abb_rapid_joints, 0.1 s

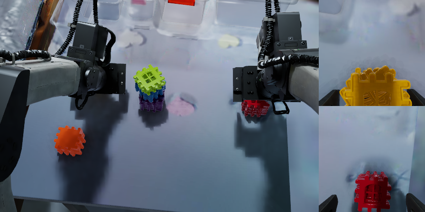R joints 3 95 58 -28 2 3, 378 -217 75, 42 -1 -91, -2 -100 0, 85. L joints -14 114 64 -9 -7 -10, 448 138 15, 53 -1 -85, -4 -100 -1, 86. Camera -31 -20 733, 49 2 -87, 0 -100 -2
T_ROB_R: MoveAbsJ [2.7,95.3,58.3,-28.3,1.8,3.5], vmax, fine, tool0;
T_ROB_R: g_MoveTo 84.8;
T_ROB_L: MoveAbsJ [-14.3,114.4,64.1,-8.5,-7.2,-10.0], vmax, fine, tool0;
T_ROB_L: g_MoveTo 85.7;

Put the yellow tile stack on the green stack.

T_ROB_R: g_MoveTo 85.6;
T_ROB_L: MoveAbsJ [-13.9,114.6,64.0,-6.7,-5.6,-8.2], vmax, fine, tool0;
T_ROB_L: g_MoveTo 86.3;
